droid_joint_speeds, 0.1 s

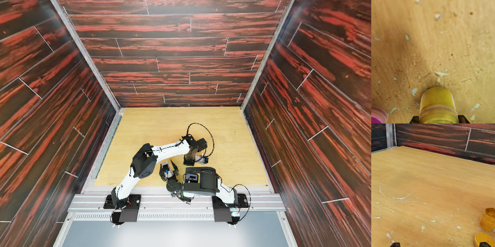R joints 82 123 36 81 60 -2, 198 65 87, 93 37 -6, 38 -92 12, 62. L joints -60 132 110 -68 0 39, 221 -79 39, -1 2 -100, -99 17 1, 31. Camera -112 -56 884, 62 0 -79, 0 -100 0

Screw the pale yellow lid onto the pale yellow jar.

[0.00, 0.00, 0.00, 0.00, 0.00, 0.00, 0.32, 0.00, 0.00, -0.03, 0.03, 0.00, 0.00, 0.81]
